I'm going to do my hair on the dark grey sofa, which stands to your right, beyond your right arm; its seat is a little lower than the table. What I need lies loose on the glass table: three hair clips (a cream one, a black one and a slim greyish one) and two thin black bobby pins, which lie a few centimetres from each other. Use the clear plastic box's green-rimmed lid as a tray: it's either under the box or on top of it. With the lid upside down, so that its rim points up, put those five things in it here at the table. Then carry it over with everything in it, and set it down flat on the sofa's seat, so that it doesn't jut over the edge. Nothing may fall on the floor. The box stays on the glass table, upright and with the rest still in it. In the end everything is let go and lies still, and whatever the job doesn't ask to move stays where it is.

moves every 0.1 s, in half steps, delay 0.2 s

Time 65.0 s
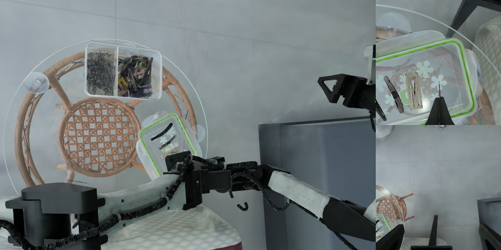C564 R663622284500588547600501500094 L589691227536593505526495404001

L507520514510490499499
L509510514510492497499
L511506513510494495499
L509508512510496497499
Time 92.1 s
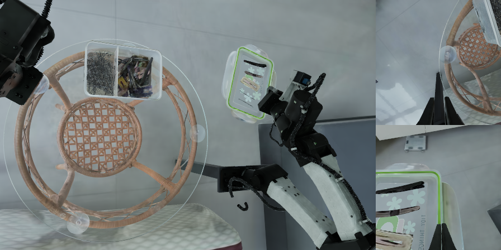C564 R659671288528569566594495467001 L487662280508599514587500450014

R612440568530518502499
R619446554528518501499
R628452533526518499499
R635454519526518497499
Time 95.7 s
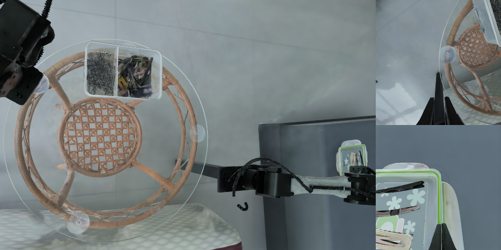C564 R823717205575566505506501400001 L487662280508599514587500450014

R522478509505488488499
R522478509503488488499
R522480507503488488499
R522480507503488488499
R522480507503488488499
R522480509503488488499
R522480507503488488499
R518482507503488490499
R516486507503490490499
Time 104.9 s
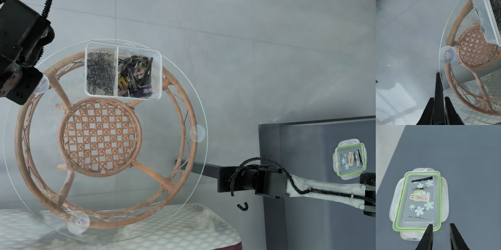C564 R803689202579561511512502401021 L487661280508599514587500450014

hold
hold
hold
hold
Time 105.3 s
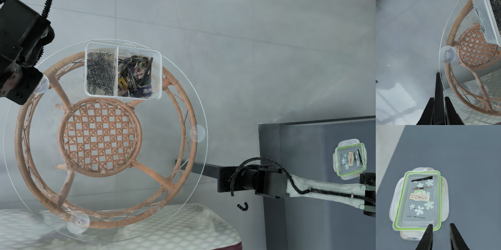C564 R803689202579561511512502401021 L487661280508599514587500450014

hold
hold
hold
hold
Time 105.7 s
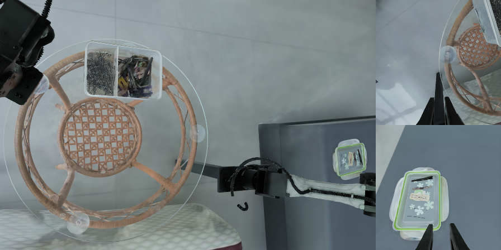C564 R803689202579561511512502401021 L487661280508599514587500450014

hold
hold
hold
hold
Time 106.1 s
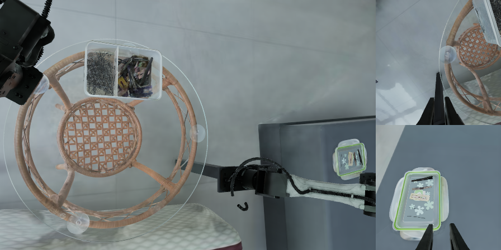C564 R803689202579561511512502401021 L487661280508599514587500450014

done
